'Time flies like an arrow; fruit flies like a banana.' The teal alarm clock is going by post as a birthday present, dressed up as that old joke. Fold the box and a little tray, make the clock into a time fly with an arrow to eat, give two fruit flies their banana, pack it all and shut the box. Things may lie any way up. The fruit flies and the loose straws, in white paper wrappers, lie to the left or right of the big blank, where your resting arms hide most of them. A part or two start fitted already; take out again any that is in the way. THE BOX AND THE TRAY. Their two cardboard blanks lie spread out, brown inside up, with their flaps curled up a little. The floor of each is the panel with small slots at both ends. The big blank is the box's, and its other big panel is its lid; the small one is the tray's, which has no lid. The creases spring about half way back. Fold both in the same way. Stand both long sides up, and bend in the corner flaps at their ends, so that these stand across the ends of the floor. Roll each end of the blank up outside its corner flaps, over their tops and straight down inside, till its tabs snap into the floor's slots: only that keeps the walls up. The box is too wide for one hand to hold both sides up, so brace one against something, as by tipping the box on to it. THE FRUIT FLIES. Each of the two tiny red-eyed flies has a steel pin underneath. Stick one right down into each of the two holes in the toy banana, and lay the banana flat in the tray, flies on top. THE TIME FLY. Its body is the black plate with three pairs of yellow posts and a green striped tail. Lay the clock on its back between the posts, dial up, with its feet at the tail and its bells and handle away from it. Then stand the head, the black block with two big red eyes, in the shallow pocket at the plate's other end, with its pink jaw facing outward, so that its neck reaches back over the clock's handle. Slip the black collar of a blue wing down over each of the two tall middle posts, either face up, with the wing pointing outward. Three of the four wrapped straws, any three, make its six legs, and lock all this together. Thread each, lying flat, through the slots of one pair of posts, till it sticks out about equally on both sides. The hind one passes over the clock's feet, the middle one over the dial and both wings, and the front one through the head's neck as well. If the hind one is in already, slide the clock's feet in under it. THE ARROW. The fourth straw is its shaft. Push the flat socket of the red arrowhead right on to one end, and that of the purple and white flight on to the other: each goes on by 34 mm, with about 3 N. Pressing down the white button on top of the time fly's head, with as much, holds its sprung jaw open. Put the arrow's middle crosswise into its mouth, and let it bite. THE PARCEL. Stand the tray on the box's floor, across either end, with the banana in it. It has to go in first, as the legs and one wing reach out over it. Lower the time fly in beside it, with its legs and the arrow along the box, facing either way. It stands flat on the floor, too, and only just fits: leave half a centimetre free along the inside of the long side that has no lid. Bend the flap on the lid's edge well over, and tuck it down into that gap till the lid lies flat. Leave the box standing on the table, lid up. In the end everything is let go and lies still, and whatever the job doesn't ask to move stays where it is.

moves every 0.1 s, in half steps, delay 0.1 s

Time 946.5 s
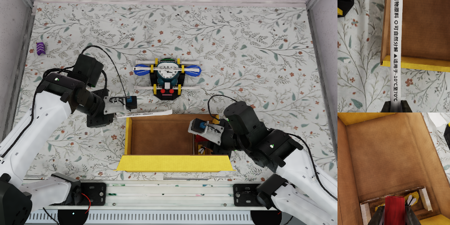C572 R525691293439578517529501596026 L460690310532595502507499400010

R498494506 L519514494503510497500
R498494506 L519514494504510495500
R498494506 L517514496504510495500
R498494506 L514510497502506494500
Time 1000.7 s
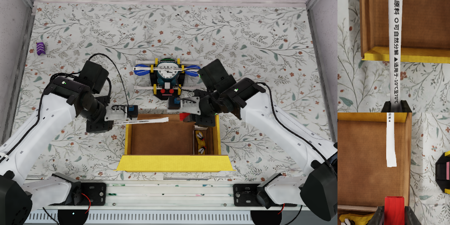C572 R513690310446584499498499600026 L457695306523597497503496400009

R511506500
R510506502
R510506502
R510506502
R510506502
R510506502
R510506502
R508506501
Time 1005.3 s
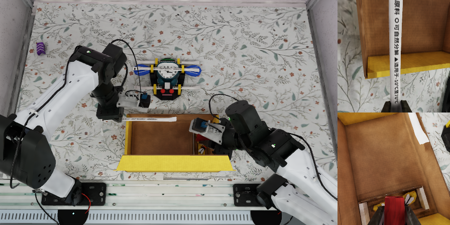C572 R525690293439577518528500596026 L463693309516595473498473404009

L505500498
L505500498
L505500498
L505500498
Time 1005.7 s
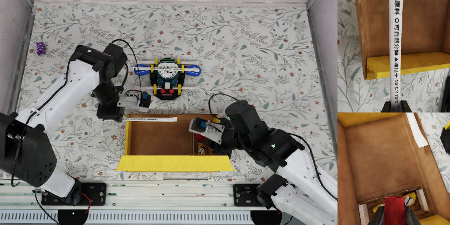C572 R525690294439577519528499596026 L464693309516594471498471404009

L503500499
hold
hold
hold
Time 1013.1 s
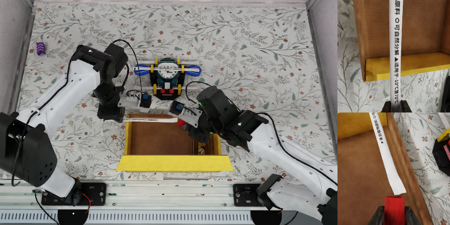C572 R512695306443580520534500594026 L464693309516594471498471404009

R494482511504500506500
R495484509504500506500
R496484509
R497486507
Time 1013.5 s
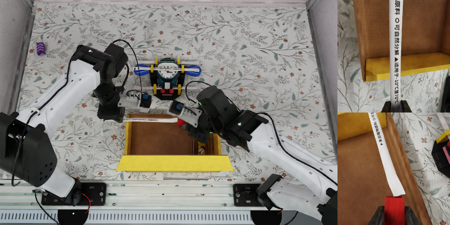C572 R512695306442579521534500594026 L464693309516594471498471404009

R497486507
R497486507
R498486506
R498486506
R498486506
R497486507
R498486506
R498486506
R498486506
R498486506
R498486506
R498486506
R498486506
R496486505
R495488502
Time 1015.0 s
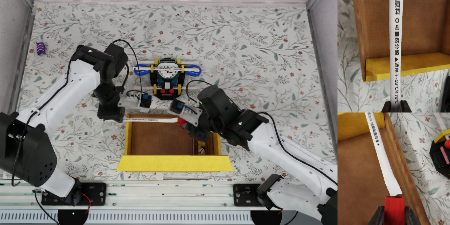C572 R512694307442579521534500594026 L464693309516594471498471404009

R493488502
R495488502
R496488500
R495488502
R495488502
R495488502
R495488502
R495488502
R496490500
R498494499
hold
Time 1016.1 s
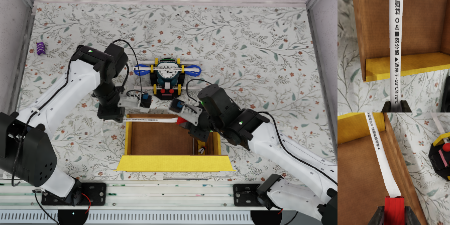C572 R511693307441578522534500594026 L464693309516594471498471404009

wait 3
R499500502
R498500506
R497500507
R496500511
R494502511
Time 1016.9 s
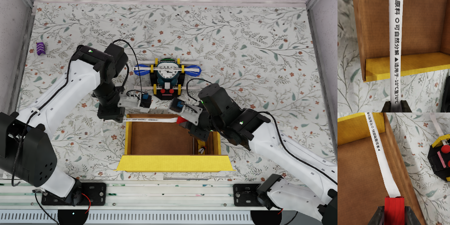C572 R511693307441577522534499594026 L464693309516594471498471404009

R492506510
R495508507
R496510505
R496508505
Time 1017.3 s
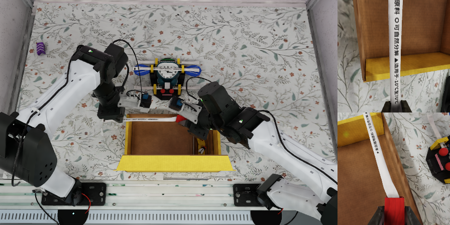C572 R511692308440577522534499594026 L464693309516594471498471404009

R498508506
R498510506
R499510504
R499510504
R499510504
R499510504
R499510504
R499508504
R499504502
hold
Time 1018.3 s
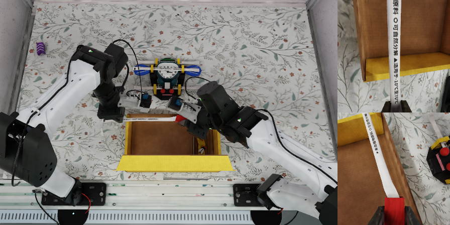C572 R510693309441578522533499594026 L464693309516594471498471404009

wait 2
R493502502501490498500
R489502502501482498500
R483502500498474499500
R484502498498470499500
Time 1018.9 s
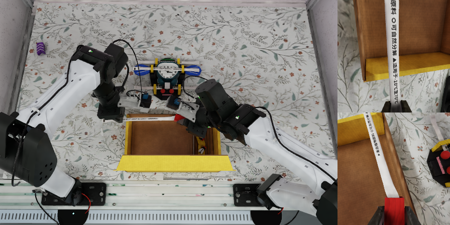C572 R509693310440578519529499596026 L464693309516594471498471404009

R479500494499468502500
R476498491501466503500 L505498498
R470498489500466504500 L505498498
R468494488500468504500 L507498498
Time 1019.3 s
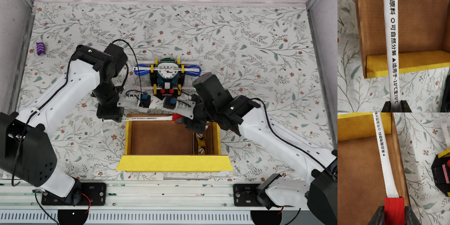C572 R507694310440579511517499599026 L463693309514595471498471404009

R471494487500472506500 L509498499500502494500
R471490487499476508500 L513498501500502494500
R468490488499480508500 L513498501501502492500
R466490487497482507500 L513498501501502492500
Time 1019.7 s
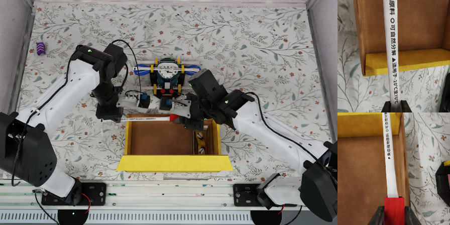C572 R506695311441580506508499600026 L462693309513595471499471404009

R468488488499484508500 L513498501501502492500
R473488488499488508500 L513498501501502492500
R477488487499490508500 L513498499501502492500
R481490488499492508500 L513498501500502494500
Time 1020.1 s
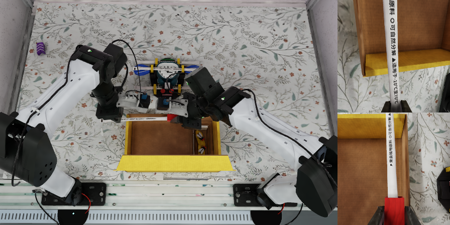C572 R504694311440580503503499600026 L463693309514595471499471404009

R483492489497492507500 L509498499
R483494489497492507500 L508498501
R483494489498494506500 L508500501
R485494488498494506500 L506500500
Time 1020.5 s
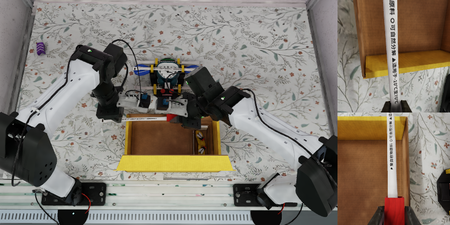C572 R503694311439580502502499600026 L463693309515594471498471404009

R485494490498494506500 L506498500
R485494488498494506500 L506500500
R485494488498494506500 L506500500
R485494490498494506500 L506500500
R485494488498494506500 L506500500
R485494488498494506500 L506500500
R485494488498494506500 L506500500
R487494489498494506500 L506500500
R487496489498494506500 L504500500
R488496491499496504500
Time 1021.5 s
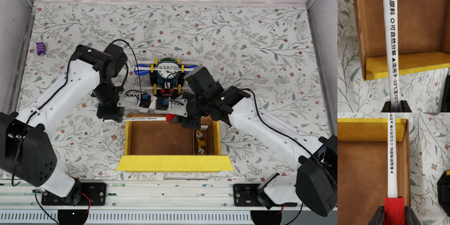C572 R503694310439579501502499600026 L464693309516594471497471404009

R488496491499496504500
R488496491499496504500
R488496491499496504500
R488496491499496504500
R488496491499496504500
R490496492
R489496494
R491496495 L503500503
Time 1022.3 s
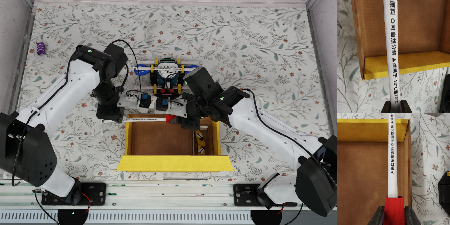C572 R502694310439579501501500600026 L463693308515594470497470405009

R491496496 L503500503
R493496497
R493496497
R493496497
R493496497
R493496497
R493496497
R493496497
R493496497
R493496497
R494496498
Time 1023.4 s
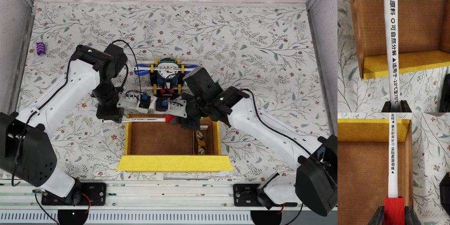C572 R502694310439579500501500600026 L463693308515594470497470405009

R494496500
R494496500 L499500502500500500490
R494496500 L495500502
R496496500 L496500500500500500505
R496494500 L496500500500500500505
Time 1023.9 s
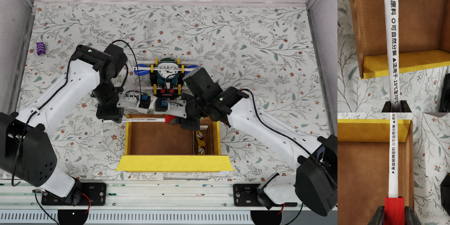C572 R502694309439579500500500600026 L463693308515594470497470405009

R496494500
R509504504 L487500499
R515508506500504494500 L484502498499498508500
R514508508500504494500 L484502498499496508500
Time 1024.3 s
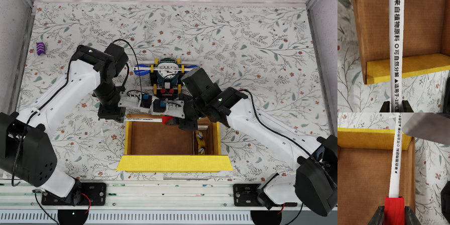C572 R499692309435576498498500600026 L465693309518594471495471404012

R514508508500504494500 L484502498499496508513
R514508508500506494500 L484502498499496508513
R514508508500506494500 L484502498499496508507
R514508508500506494500 L484502498499496508500
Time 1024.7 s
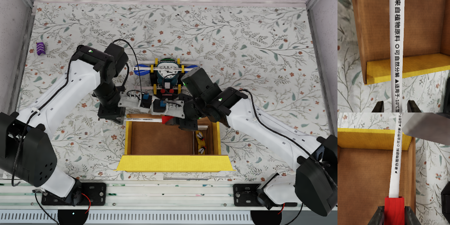C572 R499692308435576498497500600026 L465693309518594471495471404025

R514508508502504494500 L484502498499496508500
R516508508500506494500 L484502498497496507500
R516508508500506494500 L484502498497496507500
R516508508500506494500 L484502498499496508500
R516508508503506493500 L484502498499496508500
R516508508503506493500 L484502498499496508500
R516508508501506492500 L484502498499496508500
R516508508503506493500 L482502497499496508500
R516508508503506493500 L484502498499496508500
R516508508503506493500 L484502498499496508500
R516508508503506493500 L484502498499496508500
R516508508503506493500 L484502498499496508500
R514508508502504494500 L484502498499496508500
R514508508502504494500 L484502498499496508500
R514508508500504494500 L484502498499496508500
R515508506500504494500 L484502498499498508500
R513508505500504494500 L482478502500498506500
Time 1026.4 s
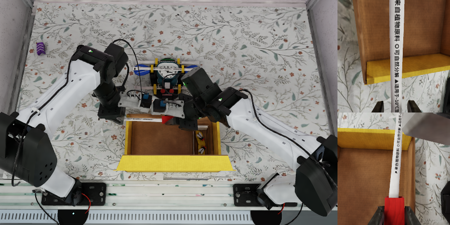C572 R499692309435576498498500600026 L465693309518594471496471404025

R514508503500504494500 L480456507500500506500
R514508503500504494500 L476436512
R516510502498504493500 L470428510495500507500
R519510501497504490500 L443450498490500509500
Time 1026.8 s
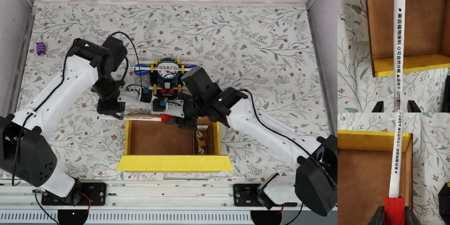C572 R499692309434575499497499600026 L466688311519595474496474403025

R520512499497504490500 L428472488488502510500
R520512499497504490500 L422488481488506510500
R520512499497504490500 L432492483492508510500
R520512499497504490500 L441494482493510508500
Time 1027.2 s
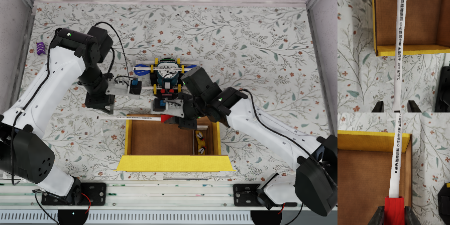C572 R499692309434575499497498600026 L458681313519594473500473404025

R520512499497504490500 L449494483495508507500
R518512498497504490500 L453494482495508507500
R516510497497504492500 L457496479495508507500
R511508498498502495500 L459494478496508505500
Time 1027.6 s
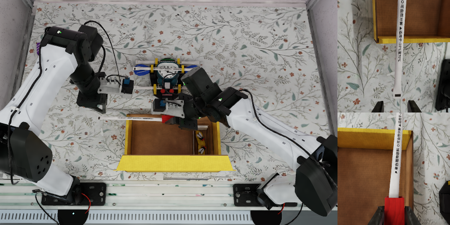C572 R500693309436577499498499600026 L453681314518594473499472404025

R509504499 L459494478496506505500
R509504499 L459492478496506505500
R508504501 L465494478495506507500
R508504501 L472494479495506507500
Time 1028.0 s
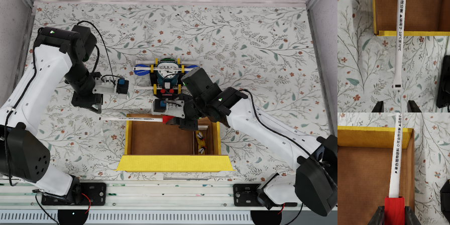C572 R500693309436577499498500600026 L450681314518595473499473404025

R508504501 L476494478493506506500
R508504501 L479494477493506506500
R508504501 L479494477493506506500
R508504501 L478494479493504506500
